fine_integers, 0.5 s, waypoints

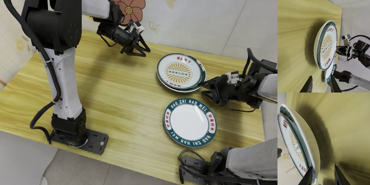R 300 -174 35, 40 62 -67, -38 -56 -74, 36. L 375 84 95, 1 -88 -48, -3 -48 87, 29. Camera -79 -13 551, 49 14 -86, 26 -97 0
29980,-17354,3493,-22258,6710,-2777,3583,37463,8354,9531,20753,-240,291,2920

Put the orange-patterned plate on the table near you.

31992,-14293,2725,-22238,6712,-2762,3500,37466,8354,9535,20753,-245,301,2982
